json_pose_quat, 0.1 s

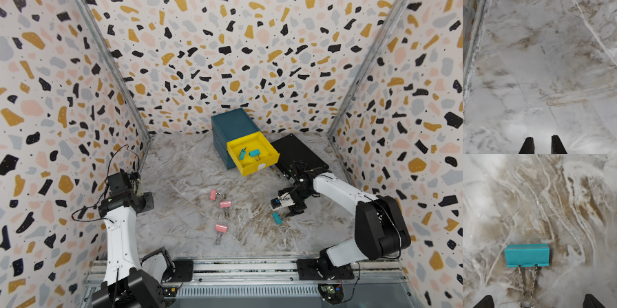R 223 -174 85, -8 36 -93, 94 34 5, 65. L 214 398 163, 44 12 -89, 26 -97 0, 11. Camera -123 51 877, 64 0 -77, -1 -100 -1
{"right": {"position": [0.223, -0.174, 0.085], "rotation": [0.139, -0.561, -0.806, -0.128], "gripper": 0.065}, "left": {"position": [0.214, 0.398, 0.163], "rotation": [0.031, -0.964, -0.128, -0.231], "gripper": 0.011}}

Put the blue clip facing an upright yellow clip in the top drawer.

{"right": {"position": [0.214, -0.175, 0.079], "rotation": [0.153, -0.560, -0.807, -0.106]}, "left": {"position": [0.214, 0.398, 0.164], "rotation": [0.032, -0.964, -0.128, -0.232], "gripper": 0.010}}
